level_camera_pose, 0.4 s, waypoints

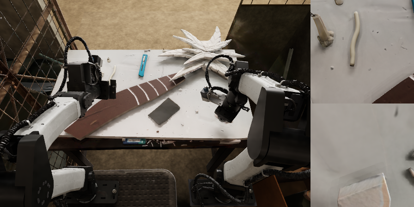R 259 667 379, 3 100 9, 64 -9 77, 31. L -205 593 478, 10 64 76, 99 -2 -11, 93. Camera 705, -1 84 55, 100 1 0
R565667345503600509564491577031 L449648369510564576599498489093

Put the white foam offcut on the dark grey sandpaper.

R557664347501599512582492557026 L456652351516578560598494482094
